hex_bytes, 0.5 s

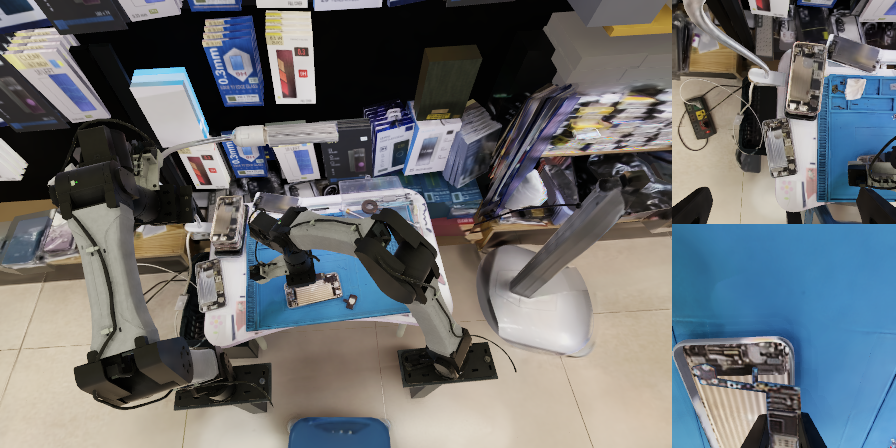R -104 890 375, 0 100 0, -18 0 98, 20. L -339 617 400, -2 90 44, 99 -3 11, 92. Camera 920, -2 86 51, 100 2 0

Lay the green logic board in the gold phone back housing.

7F980080B800800800EAB800800800800800800000
